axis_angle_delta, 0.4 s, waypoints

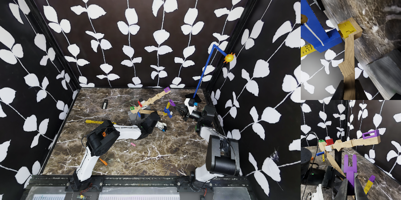R 372 -213 235, 50 87 1, 86 -50 9, 11. L 423 -91 84, 89 -26 -38, -18 57 -80, 15. Camera -118 -48 892, 64 -1 -77, 0 -100 1

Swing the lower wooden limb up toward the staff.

right position: 0.8 0.8 -0.3; rotation: 0.04 0.69 -0.72 9.0; gripper: 0.0
left position: 0.6 -1.2 2.9; rotation: -0.98 -0.20 0.07 12.7; gripper: 0.0
